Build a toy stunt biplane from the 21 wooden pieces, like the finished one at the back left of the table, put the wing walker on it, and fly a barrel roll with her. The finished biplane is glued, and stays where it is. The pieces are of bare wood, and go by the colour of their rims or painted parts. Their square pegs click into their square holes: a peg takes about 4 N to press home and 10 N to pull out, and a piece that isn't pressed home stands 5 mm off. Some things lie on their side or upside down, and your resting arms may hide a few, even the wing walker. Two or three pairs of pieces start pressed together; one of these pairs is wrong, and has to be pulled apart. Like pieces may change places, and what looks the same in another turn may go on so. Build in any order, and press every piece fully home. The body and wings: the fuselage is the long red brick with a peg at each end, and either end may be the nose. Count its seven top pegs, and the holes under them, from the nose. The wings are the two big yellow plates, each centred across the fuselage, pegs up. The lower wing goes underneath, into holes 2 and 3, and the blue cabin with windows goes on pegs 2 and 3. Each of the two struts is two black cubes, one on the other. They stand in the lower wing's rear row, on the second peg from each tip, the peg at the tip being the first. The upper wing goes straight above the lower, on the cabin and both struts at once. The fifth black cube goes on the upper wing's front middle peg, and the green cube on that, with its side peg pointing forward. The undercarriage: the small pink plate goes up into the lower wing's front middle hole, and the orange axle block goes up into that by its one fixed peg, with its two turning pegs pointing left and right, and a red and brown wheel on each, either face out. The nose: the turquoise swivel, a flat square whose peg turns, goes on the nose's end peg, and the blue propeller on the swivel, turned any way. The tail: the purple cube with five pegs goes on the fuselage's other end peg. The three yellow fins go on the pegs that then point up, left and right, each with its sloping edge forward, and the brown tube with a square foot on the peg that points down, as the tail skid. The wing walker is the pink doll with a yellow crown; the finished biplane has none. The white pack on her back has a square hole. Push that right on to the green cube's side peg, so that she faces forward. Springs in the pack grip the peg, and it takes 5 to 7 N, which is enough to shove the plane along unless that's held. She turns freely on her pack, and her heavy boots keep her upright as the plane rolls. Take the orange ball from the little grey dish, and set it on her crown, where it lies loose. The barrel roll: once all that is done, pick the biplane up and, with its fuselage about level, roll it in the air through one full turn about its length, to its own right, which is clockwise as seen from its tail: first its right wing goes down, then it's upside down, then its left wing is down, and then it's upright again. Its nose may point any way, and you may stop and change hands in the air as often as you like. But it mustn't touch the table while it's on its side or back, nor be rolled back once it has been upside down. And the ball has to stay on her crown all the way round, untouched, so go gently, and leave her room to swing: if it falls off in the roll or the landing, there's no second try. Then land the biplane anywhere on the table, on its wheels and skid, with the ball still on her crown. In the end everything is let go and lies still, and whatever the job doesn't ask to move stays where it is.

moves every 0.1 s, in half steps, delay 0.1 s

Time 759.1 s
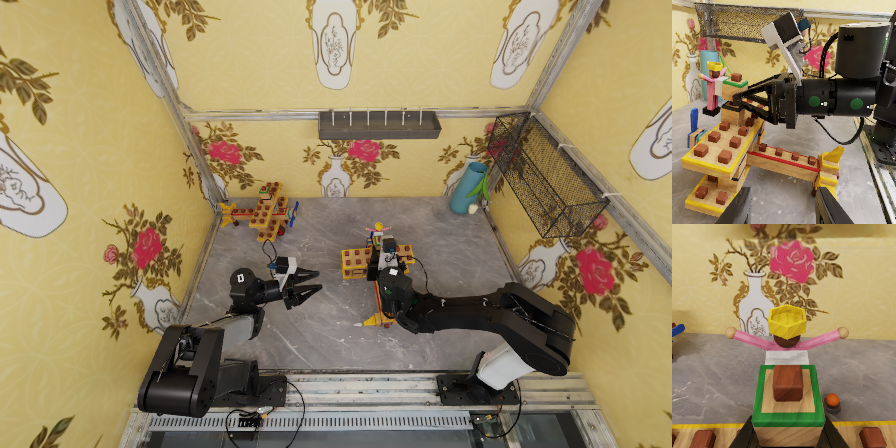C550 R530672375493513599600500507030 L486667346598498521521493402037

R497496500
R497494500
R497494500
R497494500
R497494500
R499494498
R500496500
R500496500
R500496500
R500496500
R500496500
R503526498494498492490
R509556495486498483490
R515584493480498475490
R515588493480498475490
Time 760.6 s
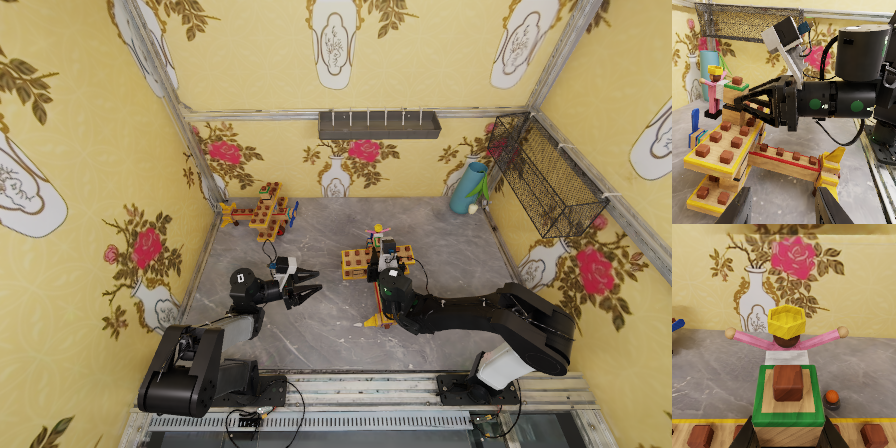C550 R530672375492513599600500508030 L486667346598498521521493402037

R522614485471498464490
R527636479464496454490
R527630479465496456490
R526626482467496458490
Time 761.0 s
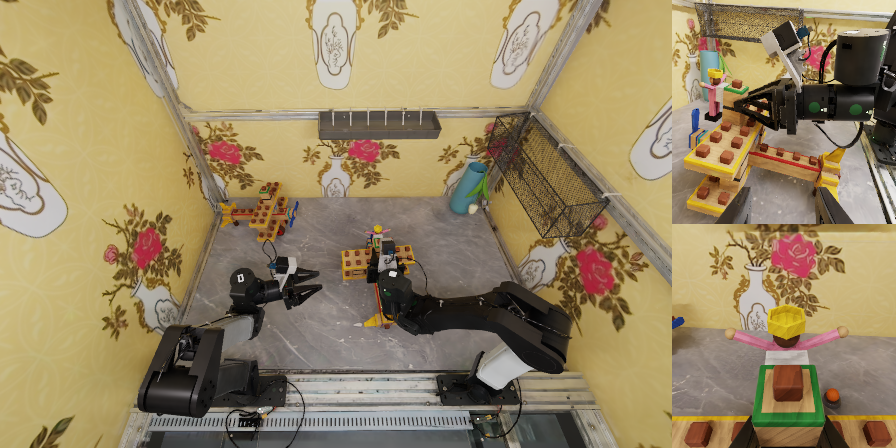C550 R530673375492513599600500508030 L486667346598498521521493402037

R519598485474498467490
R513570490481498476490
R506544495489498486490
R502518499495500494490
R500496503501500502490
R498470504509500511490
R498474504509500511490
R500476503507500509490
R500476503507500509490
R500478503507500509490
R500476503507500509490
R500476503507500509490
R500476503507500509490
R500476503507500509490
R500478503507500509490
R500478503507500509490
R500478503507500509490
R497478502507500509490
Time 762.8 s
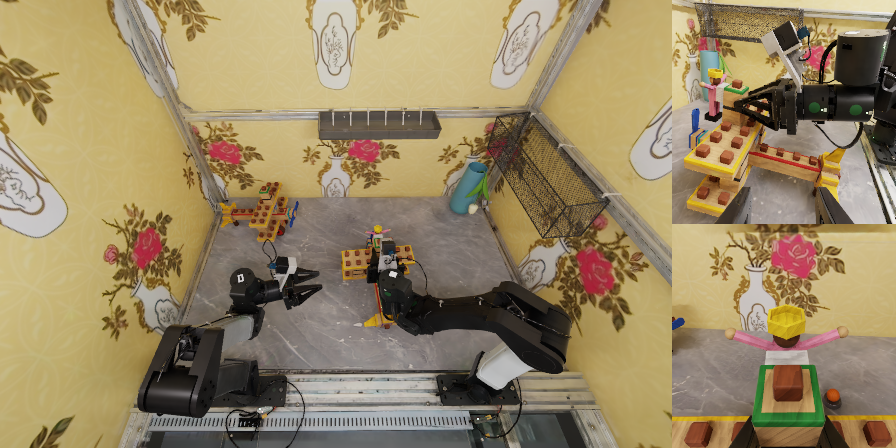C550 R530673375492513599600500508030 L486667346598498521521493402037

R497478502506500508490
R497478502505500509490
R497480502505502509490
R497480502505500509490
R497480502506502508490
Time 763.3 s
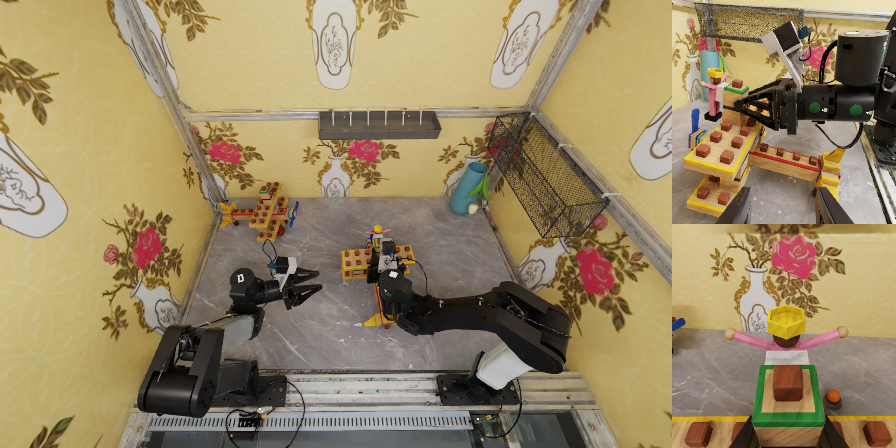C550 R530673375492512599600500508030 L486667346598498521521493402037

R500482503505502506490
R498486501504502505490
R500490503
R500492503
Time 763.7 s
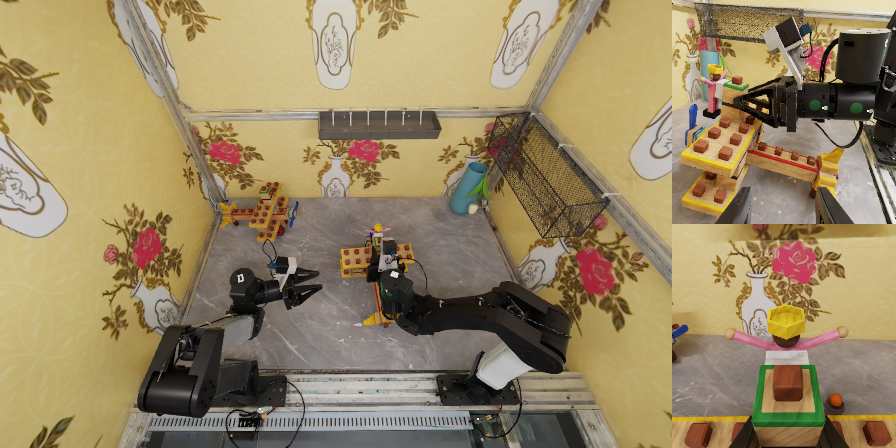C550 R530672375492510599600503508030 L486667346598498521521493402037

R500492503
R500492503
R500494503
R501496502
hold
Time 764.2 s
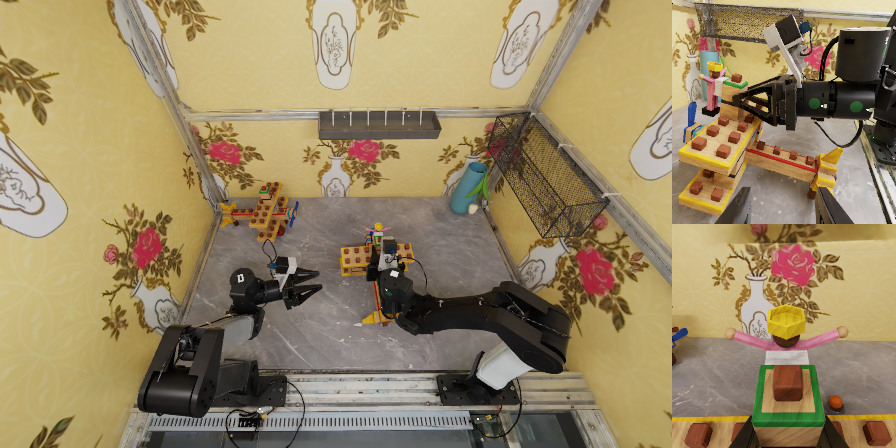C550 R530671375492510599600503507030 L486667346598498521521493402037

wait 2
R506496508495502497490
R512490516491506492490
R510490513492506493490
R511494507493504495490
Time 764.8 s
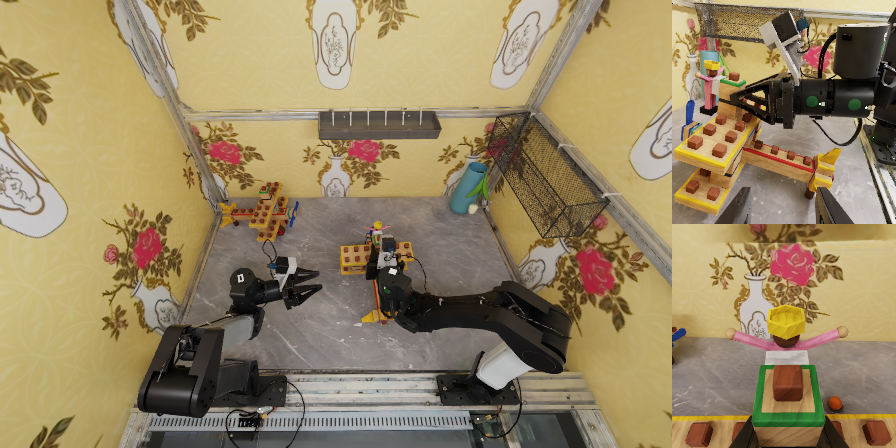C550 R529670376494511599600502506030 L486667346598498521521493402037

R510504500493502495490
R509510498493502495490
R509508498495502497490
R507504499
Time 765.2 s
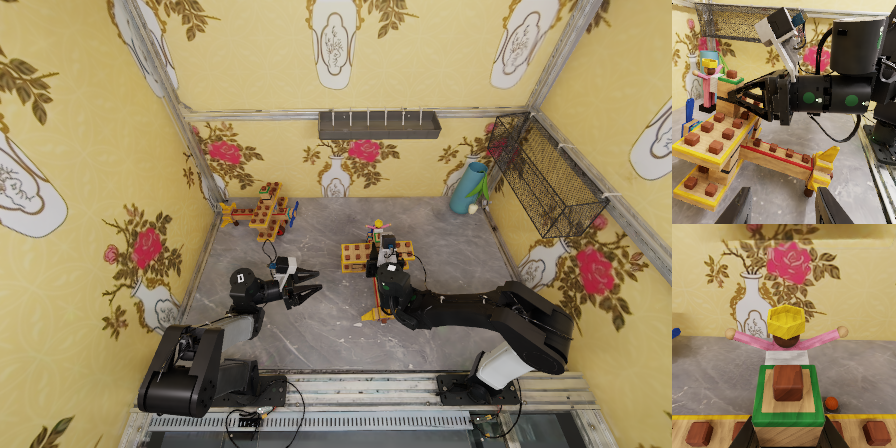C550 R530670377495512599600501505030 L486667346598498521521493402037

R507502499
R507504499
R507504499
R507504499
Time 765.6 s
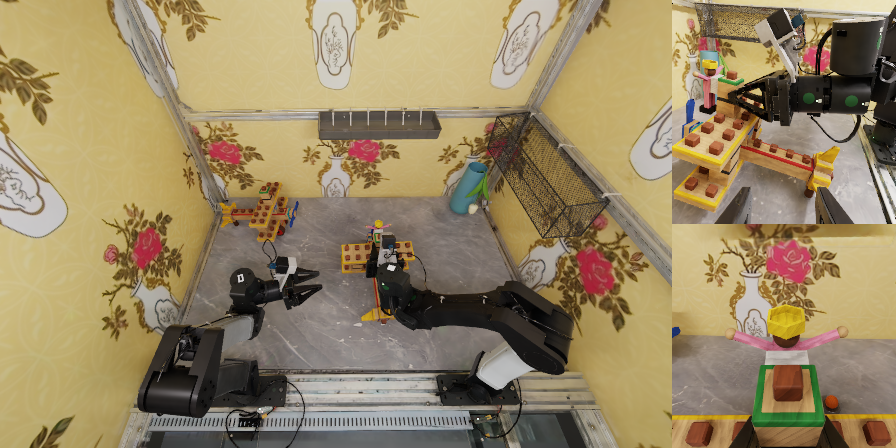C550 R530670377495513599600501505030 L486667346598498521521493402037

R506504501
R504504499
R503504500
R503504500
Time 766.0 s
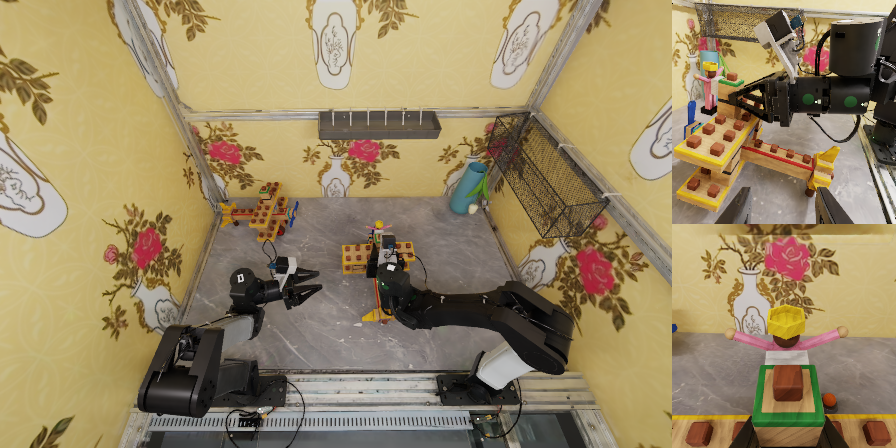C550 R531671377496514599600501504030 L486667346598498521521493402037

R503504500
R503504500
R502504499
R502504499
R502504499
R502504499
R502504499
R502504499
R502504499
R502504499
R502504499
R502504499
R500506500
R500504500
hold
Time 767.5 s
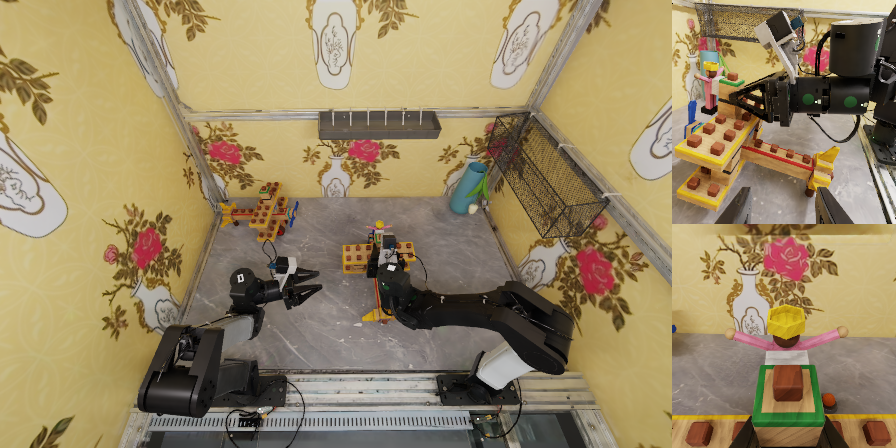C550 R531671377496513599600502504030 L486667346598498521521493402037

hold
R498506504
R497508505494500499490
R496510508494500499490
R495514509492500499490
R493516508492498496490
R491518507491498495490
R489514506493496495490
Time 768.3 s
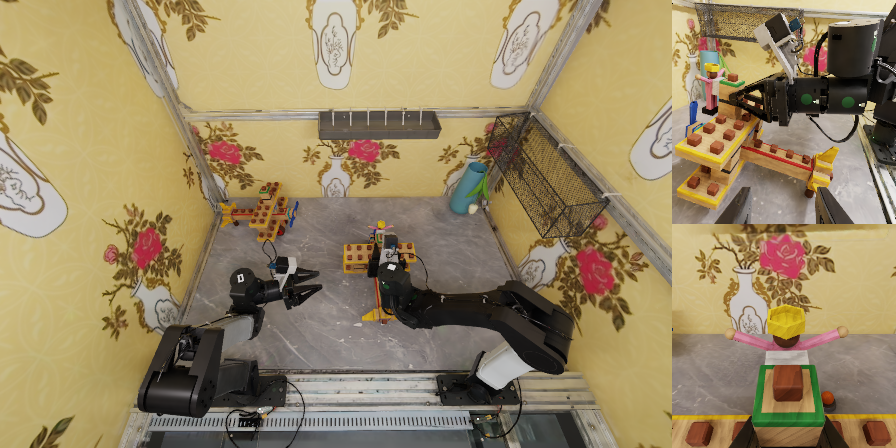C550 R532672377497515599600503503030 L486667346598498521521493402037

R488510507493496495490
R488510507493496495490
R487510506493496495490
R487510506493496495490
R488508504495496497490
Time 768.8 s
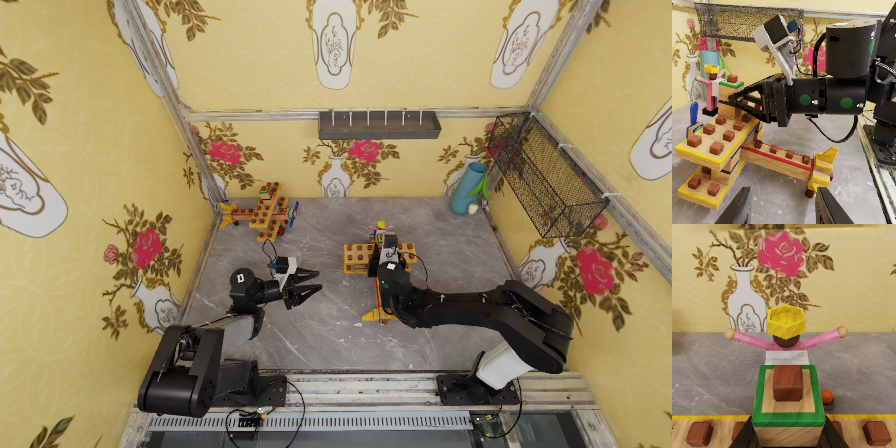C550 R532672378497516599600502502030 L486667346598498521521493402037

R491506502496496498490
R496504501
R497504500
hold
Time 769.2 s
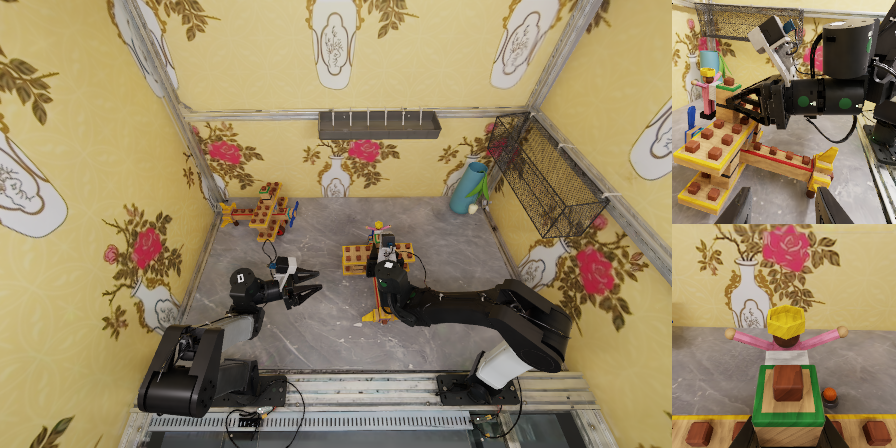C550 R531673378496518598600501504030 L486667346598498521521493402037

hold
R500500500500500500517
R500500500500500500517
R500500500500500500516
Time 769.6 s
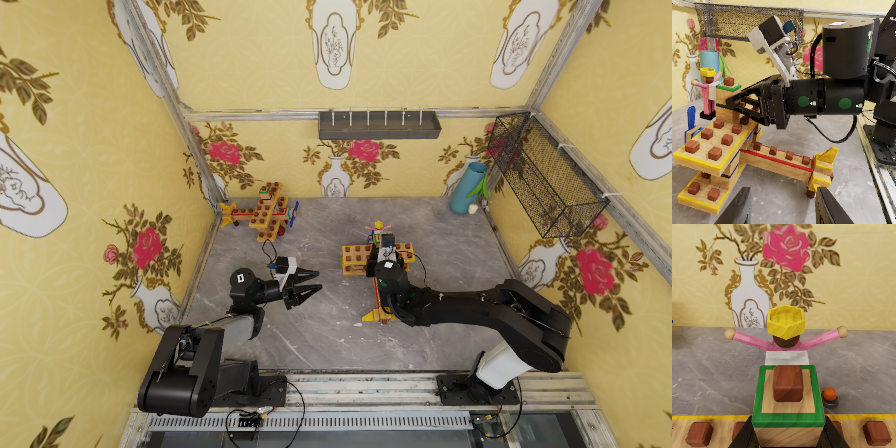C550 R530671379495516599600503504038 L486667346598498521521493402037

R506524495494500492500
R512540470489500486500
R513540452488498484500
R509516444490498480509
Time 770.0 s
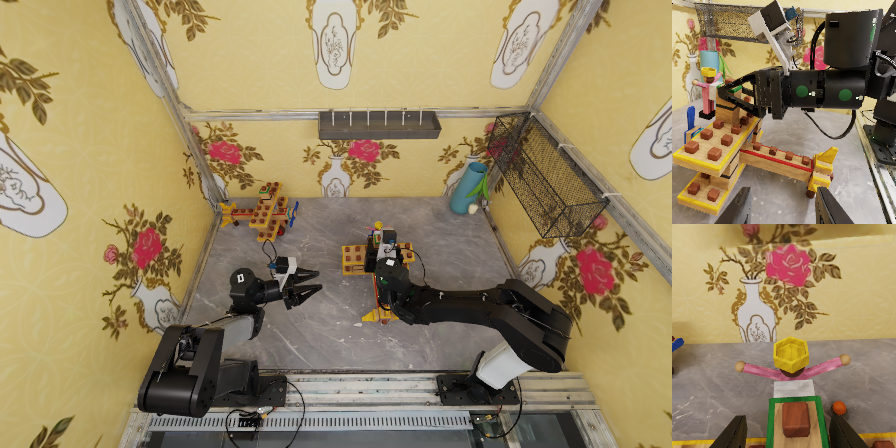C550 R530669378495514599600506504046 L486667346598498521521493402037

R498488446491498479509
R495450478491496463505
R495424507490494449500
R497400522490490439500
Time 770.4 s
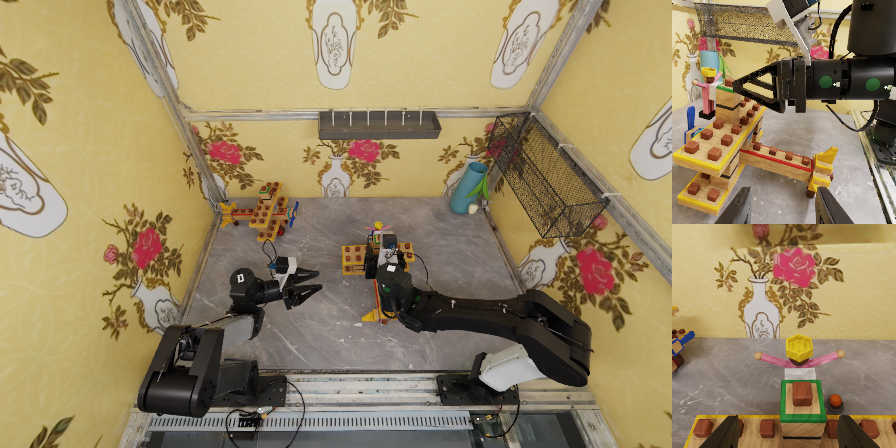C550 R527658373493513599600501507055 L486667346598498521521493402037

R505400522488486430500
R517412515485482423500
R522420508482478420500
R526432507480474419500
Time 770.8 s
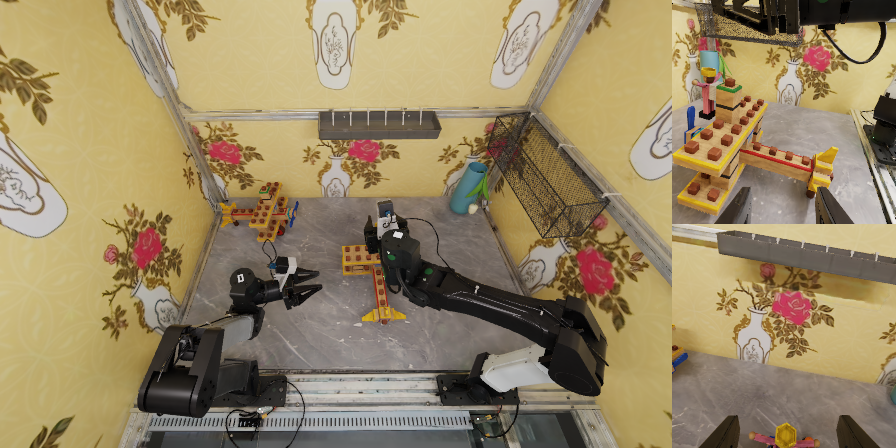C550 R529634378492513599597479510055 L486667346598498521521493402037

R529440510478470423500
R525470526473464430500
R518498539468458436500
R505546555460454450500
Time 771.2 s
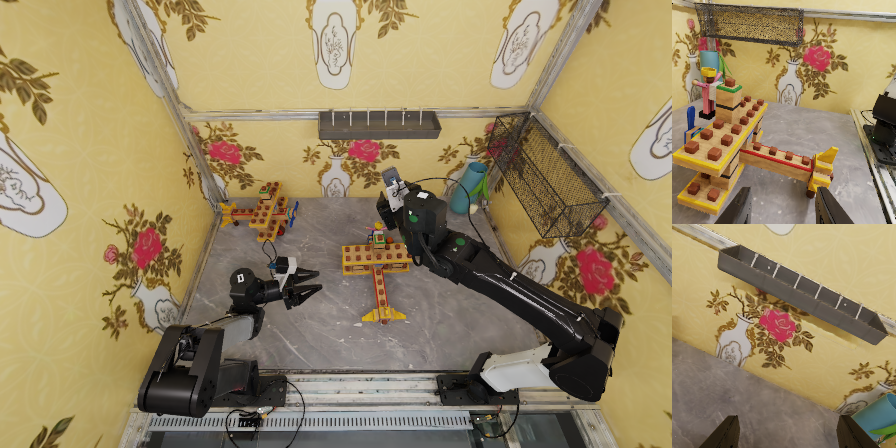C550 R537615384487518598588457520055 L486667346598498521521493402037

R486586567456450461500
R476606557456454471500
R476608550458456485500
R480596546462460497500
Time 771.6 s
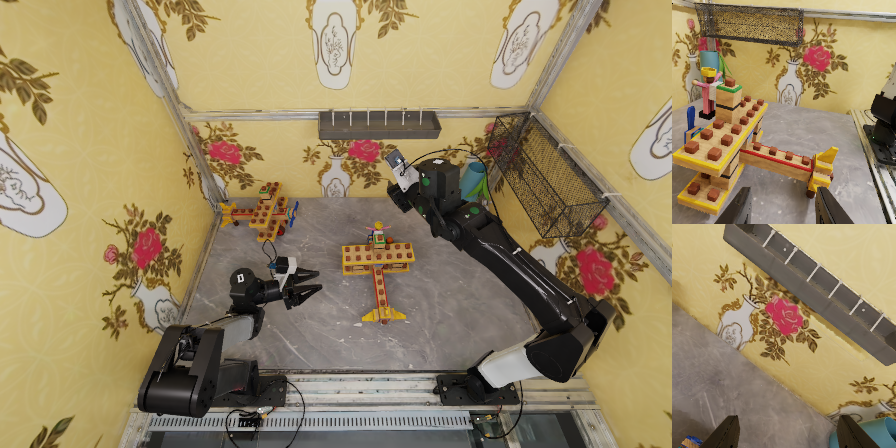C550 R539622396476534591578451540055 L486667346598498521521493402037

R488584550464462506500
R495586552466466512500
R496590549466468514500
R496592544465470517500
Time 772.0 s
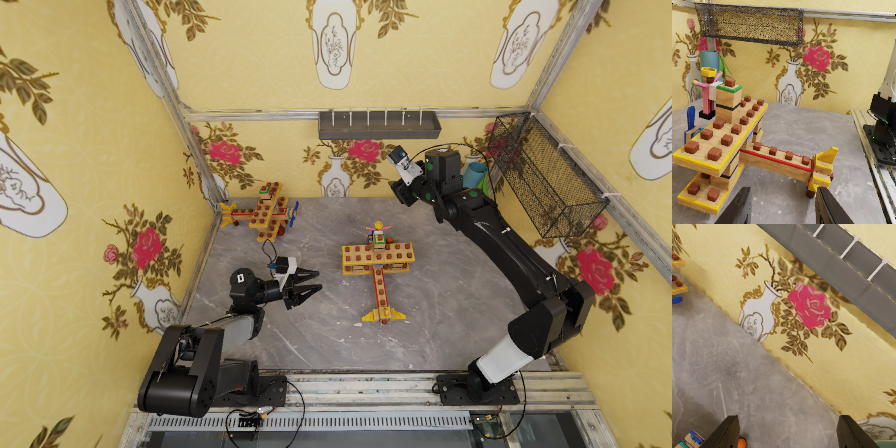C550 R543631407464543582575461553055 L486667346598498521521493402037

R502588542468472520500
R508586539469474525500
R513584536470476526500
R516578536472476530500
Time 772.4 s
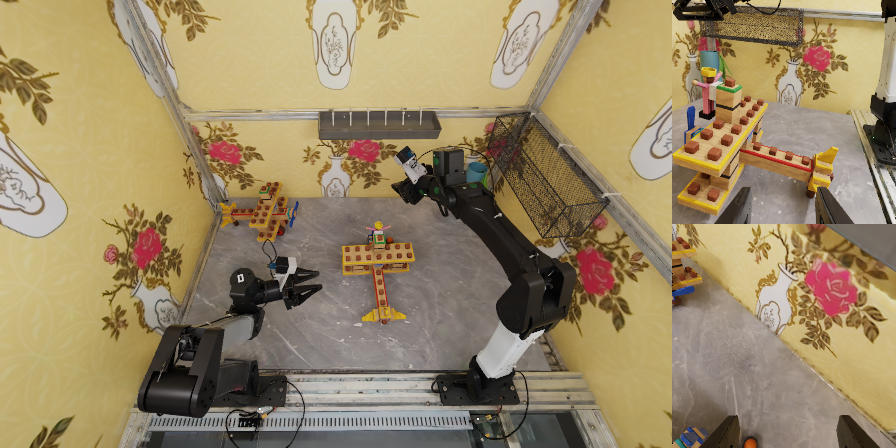C550 R547641415455549574574474562055 L486667346598498521521493402037

R519574534474476531500
R522572531475478533500
R526574523476478534500
R525578516478478533500
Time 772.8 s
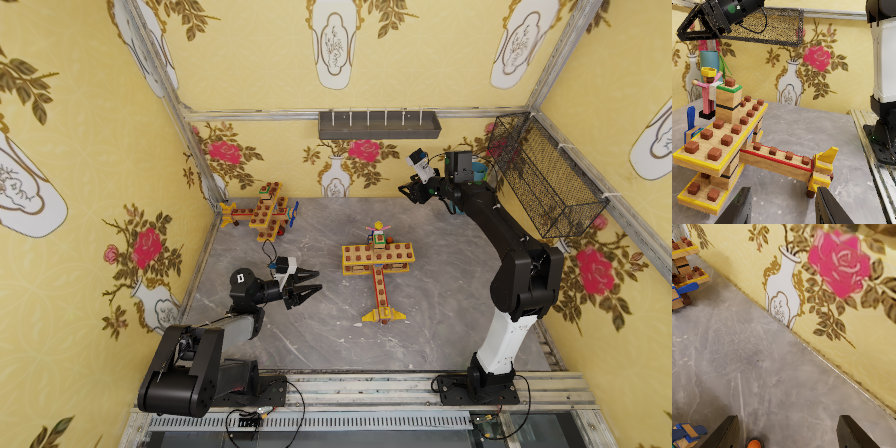C550 R555651422444549567573491568055 L486667346598498521521493402037

R527580512478478533500
R515570503480480526500
R516576498480482526500
R521580494481482528500
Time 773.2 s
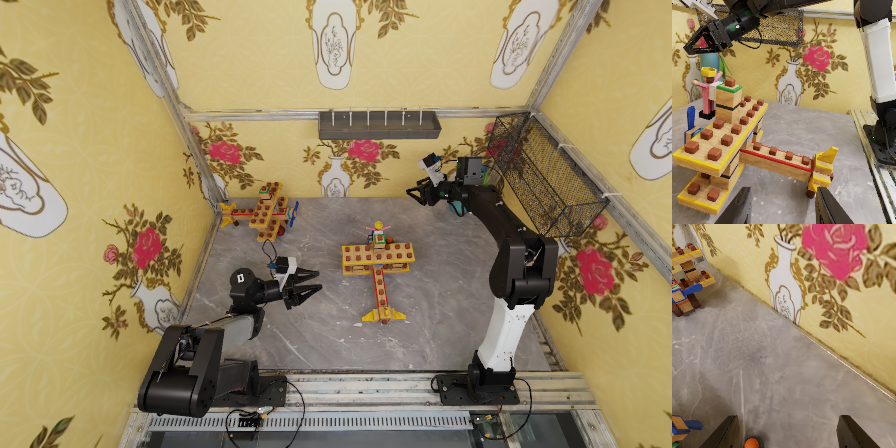C550 R563660426435546561570505571055 L486667346598498521521493402037

R529590492481482530500
R524586491480484523500
R516598482481484520500
R506600472485484520500
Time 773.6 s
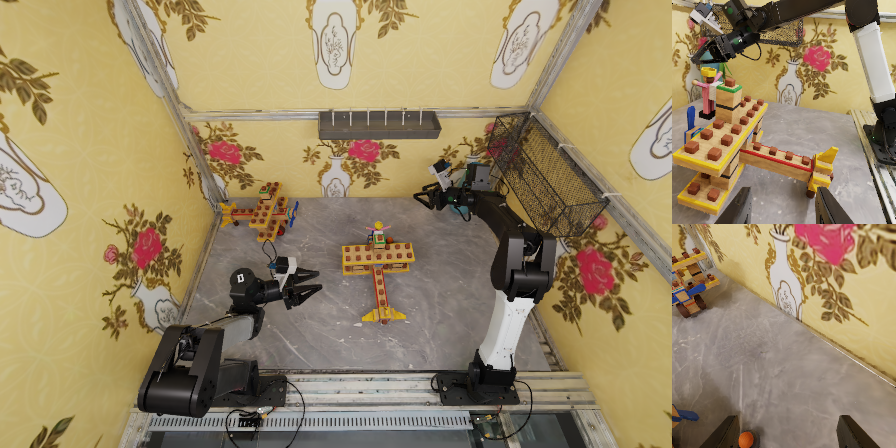C550 R570668428429541558567515572055 L486667346598498521521493402037

R505608468488482520500
R499592473487484516500
R490592467492486506500
R471590457498486497500
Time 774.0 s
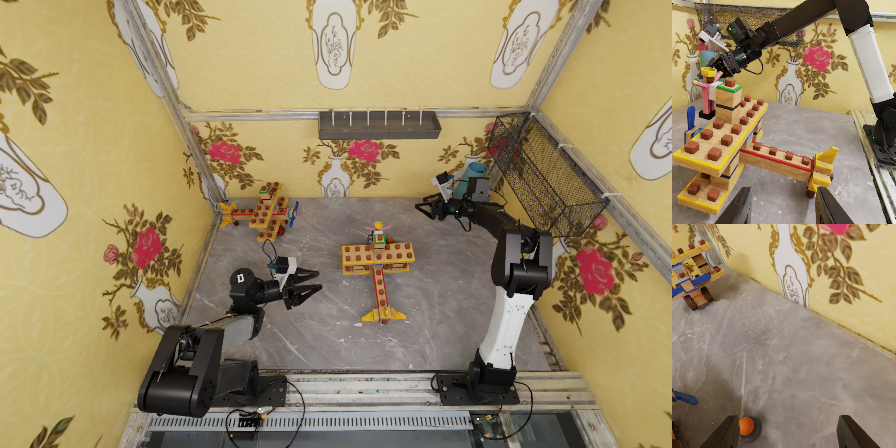C550 R573680426425538554564521574055 L486667346598498521521493402037

R458600447501486492500
R462572459501486494500
R458560459506488488500
R457556458512490483500
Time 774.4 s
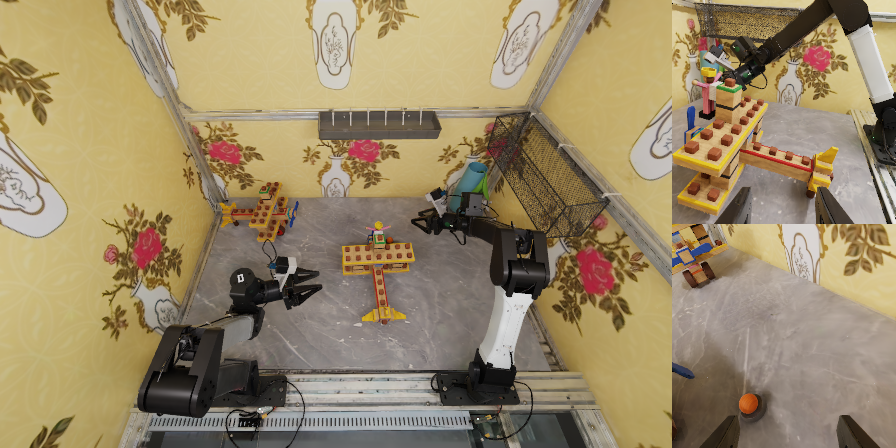C550 R569691421424540551561518577055 L486667346598498521521493402037

R453578443510492477500
R460558453506492482500
R466540460511492481500
R474528467512494483500
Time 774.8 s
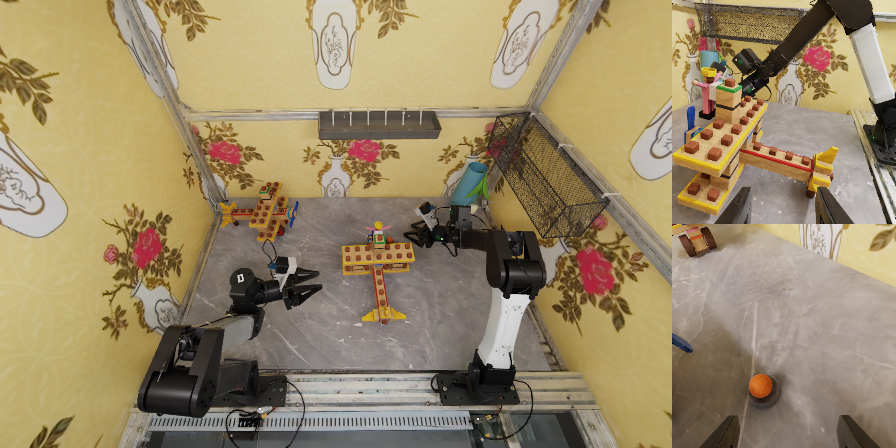C550 R564702414426545550560512579055 L486667346598498521521493402037

R475534459509494483500
R471536460506494485500
R476532463504494486500
R477524477503496490500
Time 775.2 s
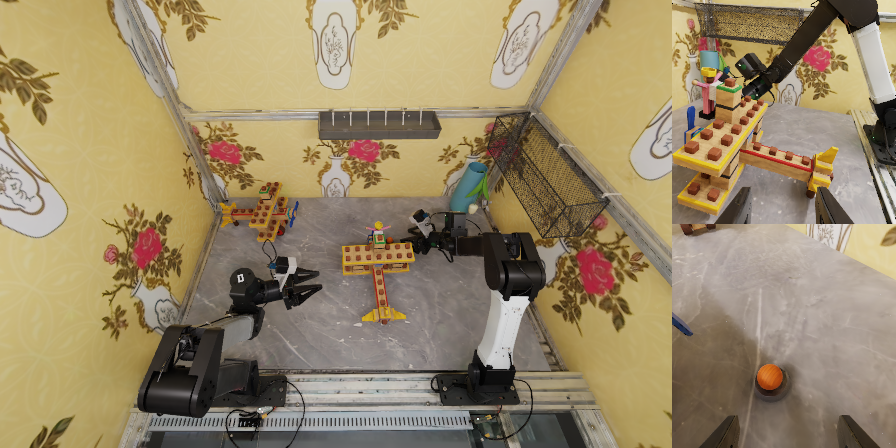C550 R561707410429548552560502580055 L486667346598498521521493402037

R479518486501496494500
R478516492
R477520490496496498500
R477526490494496499500
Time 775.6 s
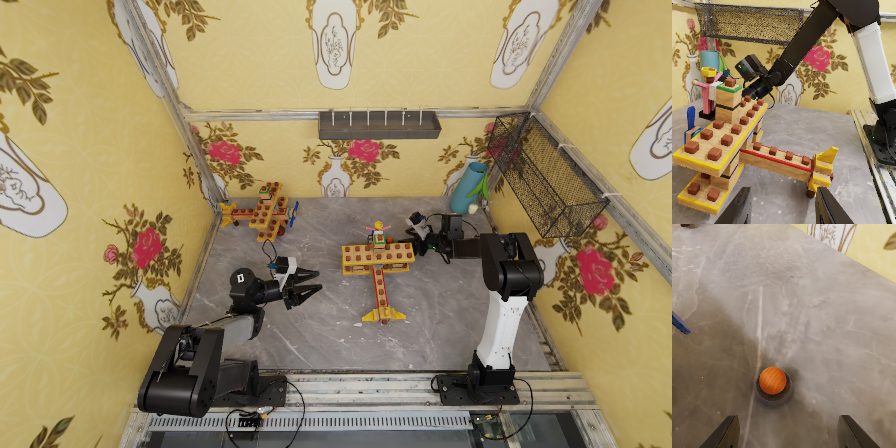C550 R559706411431548554560497580055 L486667346598498521521493402037

R475530491492496499500
R479534489490496500500
R483536488488496501500
R486536486487496500500
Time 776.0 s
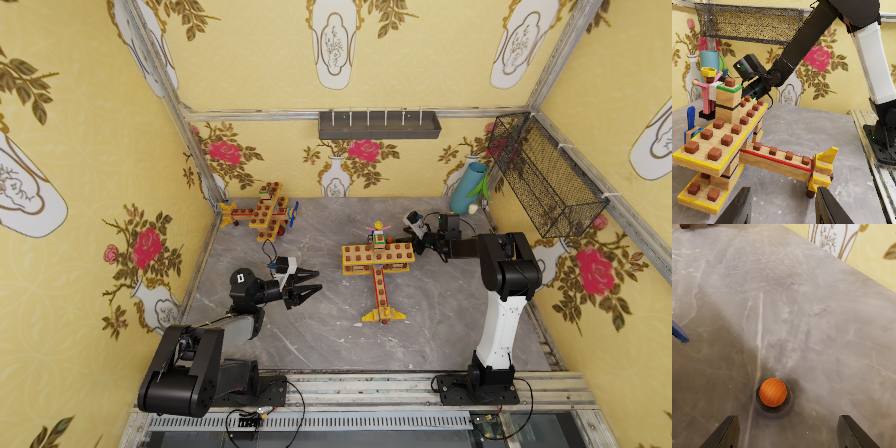C550 R557706412431547554560495580055 L486667346598498521521493402037

R488534484487496500500
R488532484487496500500
R489534483487496500500
R489532483488496501500
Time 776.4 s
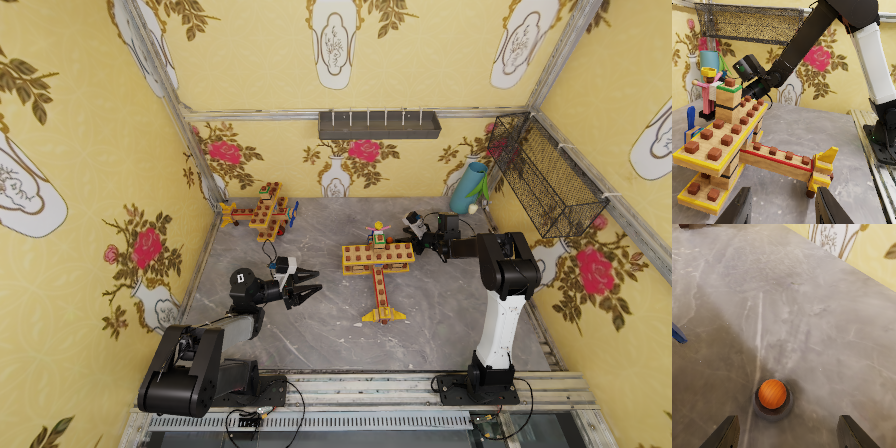C550 R557707412431547554560496580055 L486667346598498521521493402037

R493524485490498500500
R496514488493498501500
R498506491
R501504494
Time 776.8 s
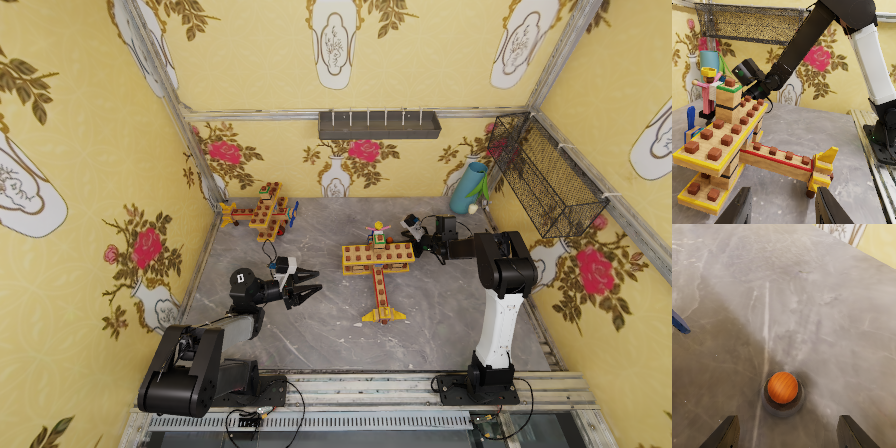C550 R556710411430550552559499581055 L486667346598498521521493402037

R499502496
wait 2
R491504505
R481510512
R472516520
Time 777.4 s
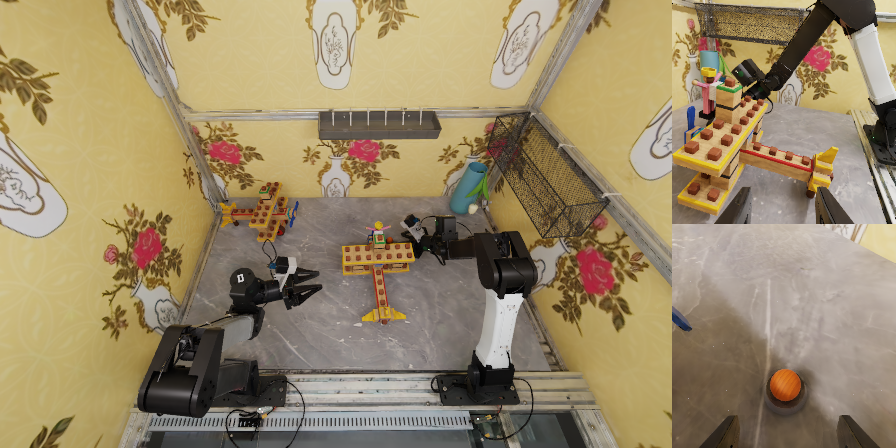C550 R555711410430551550559500581055 L486667346598498521521493402037

R467516529
R478504527506502501500
R484498531507506499500
R489496531509506498500
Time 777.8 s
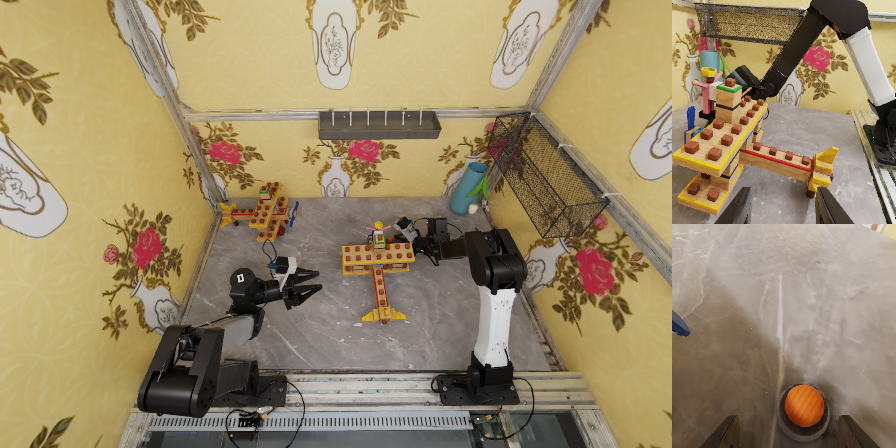C550 R550715411428551547556503582055 L486667346598498521521493402037

R489498534509506498500
R491498530509506498500
R492498529507506499500
R492498529507506499500
